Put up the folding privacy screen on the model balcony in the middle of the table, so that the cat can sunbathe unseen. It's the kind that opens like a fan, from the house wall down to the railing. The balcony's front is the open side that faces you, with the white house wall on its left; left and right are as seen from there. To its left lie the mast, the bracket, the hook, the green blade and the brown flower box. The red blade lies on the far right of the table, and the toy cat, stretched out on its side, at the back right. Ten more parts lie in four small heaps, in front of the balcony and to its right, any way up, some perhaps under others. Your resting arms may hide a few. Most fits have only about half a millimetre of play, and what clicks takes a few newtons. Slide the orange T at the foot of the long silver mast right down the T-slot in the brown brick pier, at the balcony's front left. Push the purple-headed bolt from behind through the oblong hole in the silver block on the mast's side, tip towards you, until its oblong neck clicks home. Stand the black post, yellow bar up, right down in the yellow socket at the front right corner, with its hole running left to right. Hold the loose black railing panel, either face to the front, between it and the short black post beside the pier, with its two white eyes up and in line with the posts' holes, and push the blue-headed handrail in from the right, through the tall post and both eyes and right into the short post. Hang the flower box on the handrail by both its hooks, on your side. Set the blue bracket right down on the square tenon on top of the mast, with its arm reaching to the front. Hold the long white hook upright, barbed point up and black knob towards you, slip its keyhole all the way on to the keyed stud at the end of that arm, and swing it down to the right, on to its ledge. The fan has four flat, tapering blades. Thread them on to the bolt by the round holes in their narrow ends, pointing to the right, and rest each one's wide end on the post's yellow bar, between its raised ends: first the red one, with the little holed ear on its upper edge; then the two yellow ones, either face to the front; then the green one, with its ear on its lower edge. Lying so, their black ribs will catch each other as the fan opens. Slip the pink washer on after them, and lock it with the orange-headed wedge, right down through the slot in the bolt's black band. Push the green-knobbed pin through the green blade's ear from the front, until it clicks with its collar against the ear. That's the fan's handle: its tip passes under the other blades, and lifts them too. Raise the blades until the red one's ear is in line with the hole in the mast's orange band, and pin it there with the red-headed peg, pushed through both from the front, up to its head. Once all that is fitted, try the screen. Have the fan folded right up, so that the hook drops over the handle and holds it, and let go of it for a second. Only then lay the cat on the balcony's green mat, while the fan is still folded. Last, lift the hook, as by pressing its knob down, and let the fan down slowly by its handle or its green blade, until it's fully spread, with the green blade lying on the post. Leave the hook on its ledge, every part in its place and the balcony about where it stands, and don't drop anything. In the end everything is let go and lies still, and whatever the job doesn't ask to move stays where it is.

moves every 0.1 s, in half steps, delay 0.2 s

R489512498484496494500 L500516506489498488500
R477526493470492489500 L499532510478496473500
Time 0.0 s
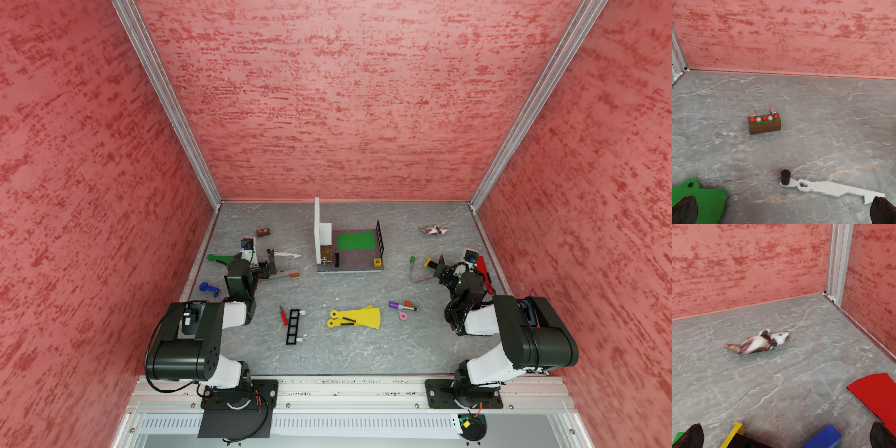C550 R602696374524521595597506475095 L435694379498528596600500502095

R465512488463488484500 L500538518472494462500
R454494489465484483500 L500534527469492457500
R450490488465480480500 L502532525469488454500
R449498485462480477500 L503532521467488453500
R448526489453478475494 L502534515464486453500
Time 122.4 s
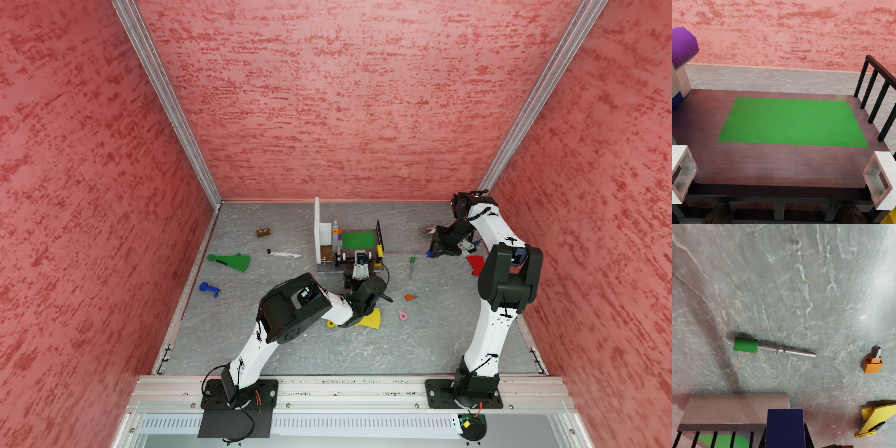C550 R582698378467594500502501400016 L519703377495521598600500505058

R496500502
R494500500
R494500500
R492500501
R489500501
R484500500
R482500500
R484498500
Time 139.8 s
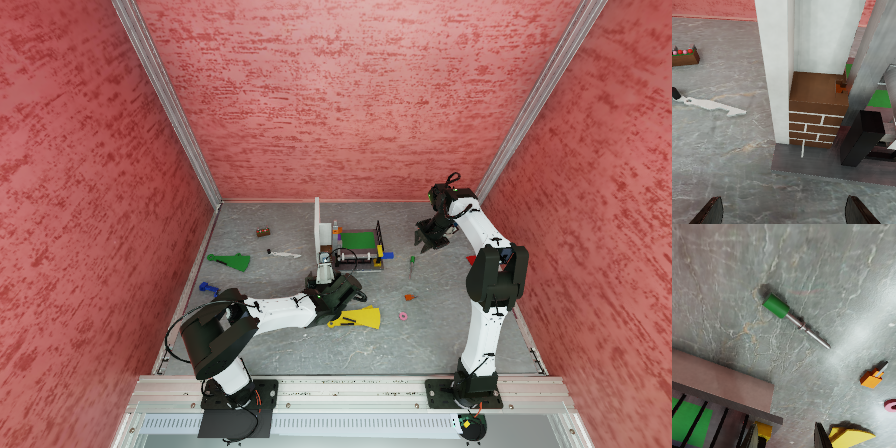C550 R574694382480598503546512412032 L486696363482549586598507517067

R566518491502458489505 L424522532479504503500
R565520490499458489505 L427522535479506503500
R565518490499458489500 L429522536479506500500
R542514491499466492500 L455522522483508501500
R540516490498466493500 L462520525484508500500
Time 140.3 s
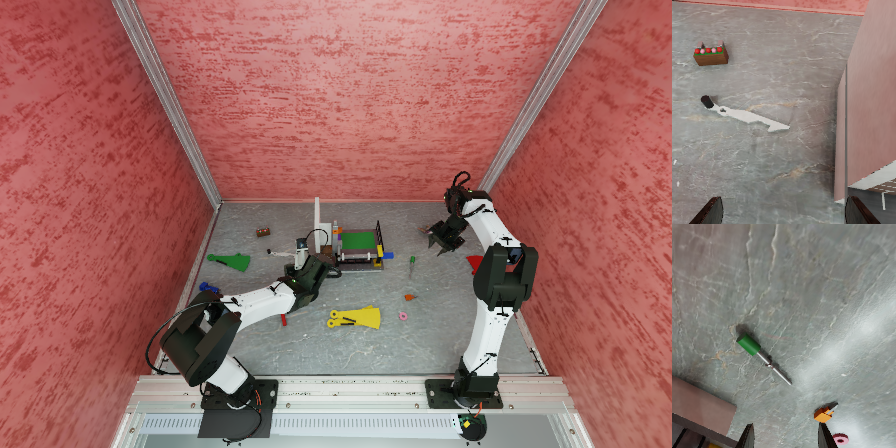C550 R587696381486599502564510424037 L468696372479557580598507520067

R543518487495464493500 L460514537486506498500
R554518486497462492500 L447510552487504497500
R545516488497470495500 L461508545490502496500
R544520486494470495500 L471520546489506498500
R544518486494466495500 L470526553486506498500
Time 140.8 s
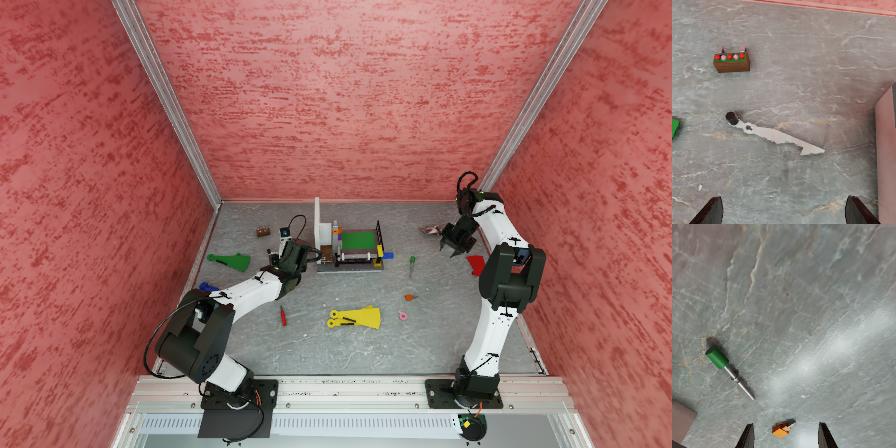C550 R596697379490599500576508435037 L458695378478560577597506523067

R553520482494462495500 L459524565486504498500
R542520486494470495500 L465520549489502498500
R541522483493468496505 L472524547487504497500
R543522481493466496505 L471532552487506497500
R549524477490462496500 L461536566486504495500
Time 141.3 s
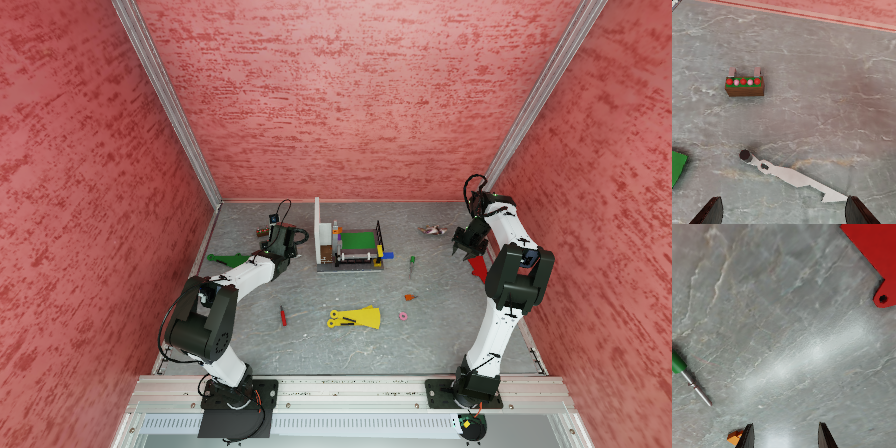C550 R606698377493600498585505447038 L450695389478563575597504525067

R540522482491470498500 L466536545486504498500
R540520482491468498500 L468536543487506497505
R538524478489466498500 L465540546486506495505
R546526471487462499500 L453542560486504495500
R537524476487470499500 L460542540487502497500
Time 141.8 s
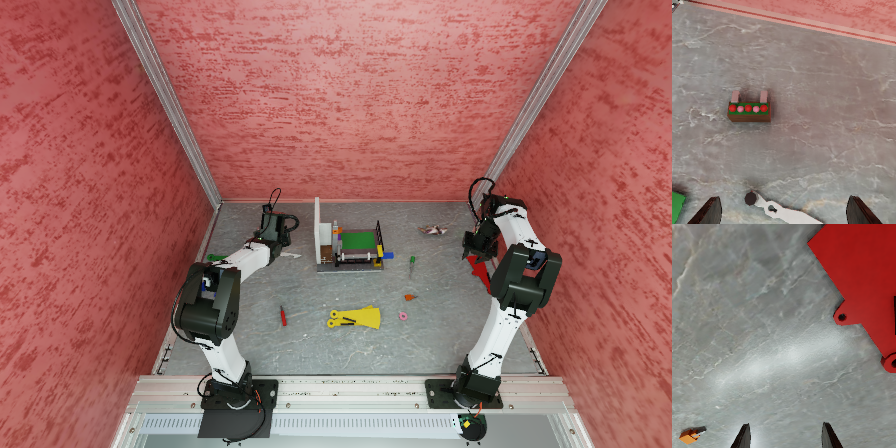C550 R614699374497600496593502462041 L444696401480565573597502525070

R537524476489470501500 L460544534487502497500
R535524475489468501500 L457546534487502497500
R539526470487464502500 L443546551488500495500
R535524475489470501500 L446544535490498496500
R539522473487466502506 L468542515490502496500
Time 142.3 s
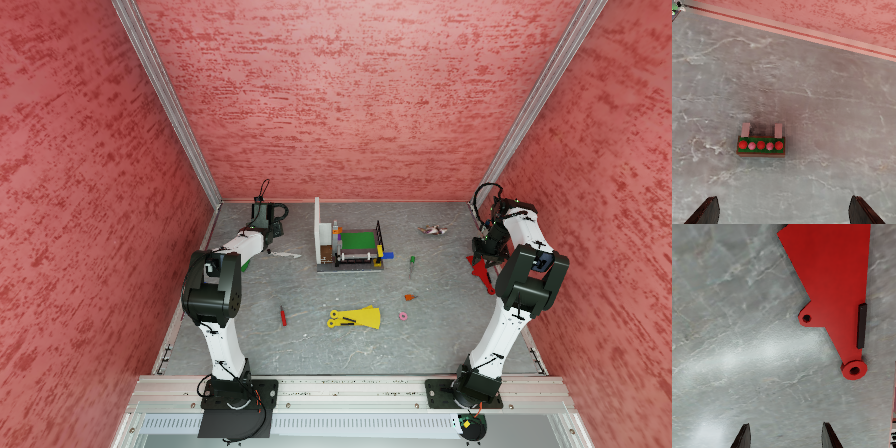C550 R624701369499600492598499479041 L433698413479567571596500528071

R538522472487464502506 L496536499489506498500
R540524469486464504500 L504534498490506499500
R529522472486472504500 L506532500490506499500
R523522477488476505500 L504534498491506498500
R516522479489480506500 L504532498491506498500
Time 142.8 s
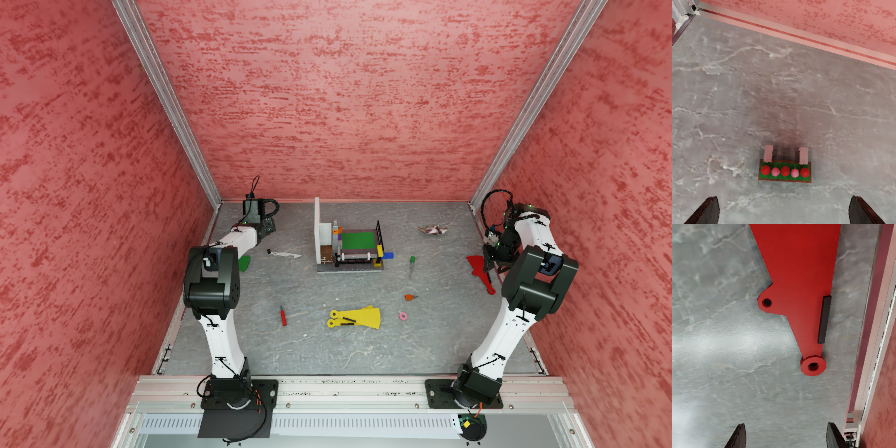C550 R632702364502599488600497494046 L428699415478567571595500530071

R513522479489484506500 L503530497491504498500
R513522479489488506500 L504520498493502499500
R510520482490490505500 L501508498
R509520484490490505500
R507520482490490505500
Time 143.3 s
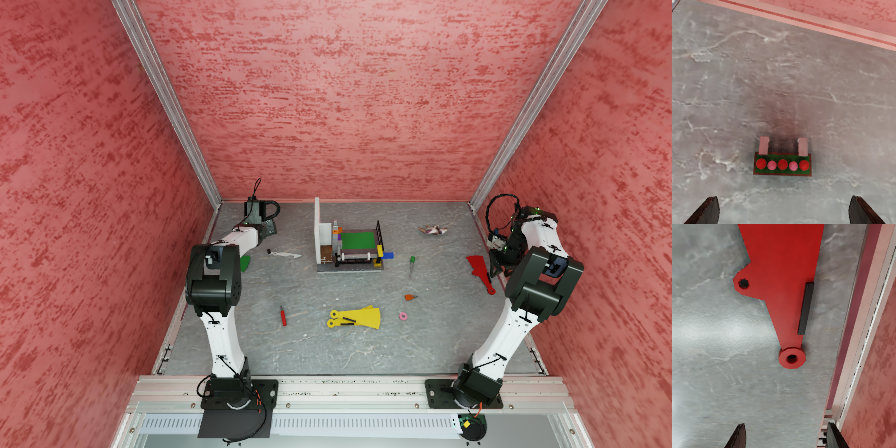C550 R636702361503599486600498502046 L429704414480570568596501528071

R508520485492490506500
R503520487492492506500
R501518493493494505500
R497516495493496505500
R495516496493496505500
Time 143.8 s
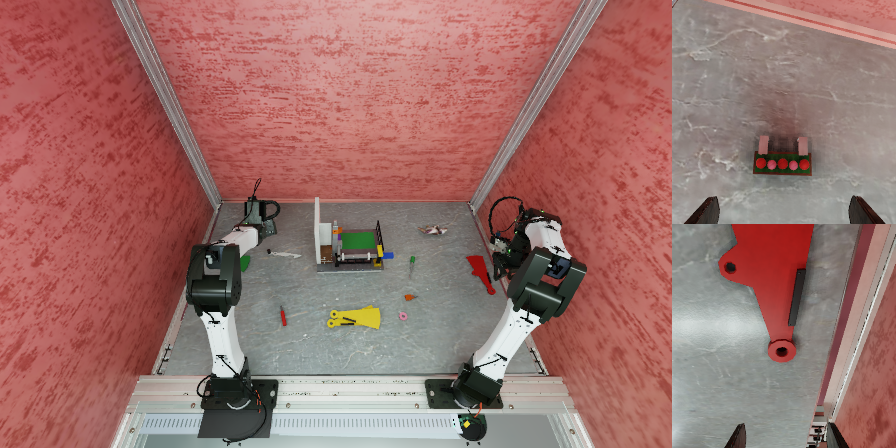C550 R639703359503599484600498506046 L429704414480571568596501528071

R495516496495496506500
R494516498495496506500
R494514498495498506500
R494510498
R496502499
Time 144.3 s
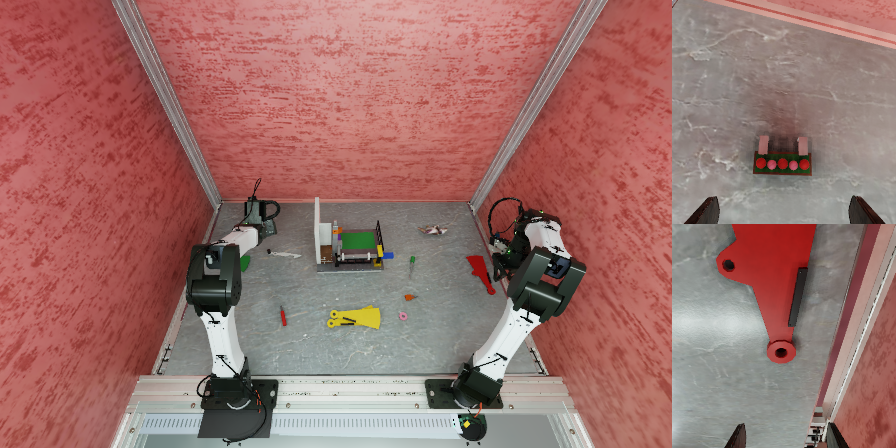C550 R639704359502598483600499507046 L429704414480571568596501528071

hold
hold
R500496503
R500496503
R500498503
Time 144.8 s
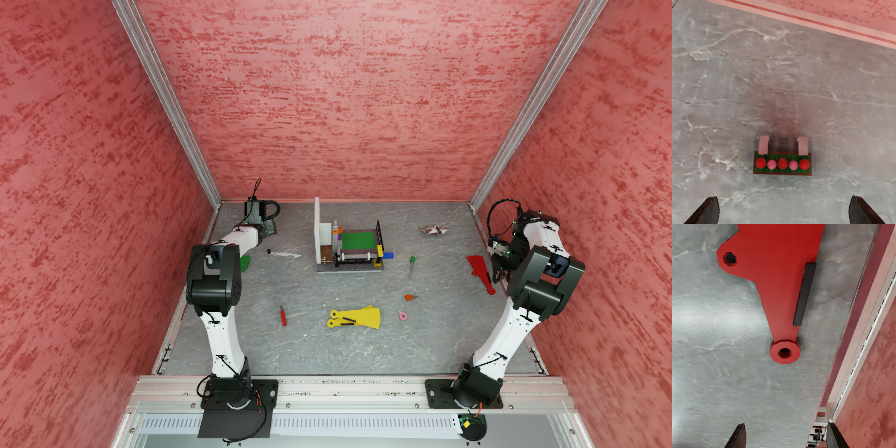C550 R638705358501598480600500508046 L429704414480571568596501528071

R502498504
R502498504
R502496504
R502498504
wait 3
R502526510504500498500 L498522514503502500500
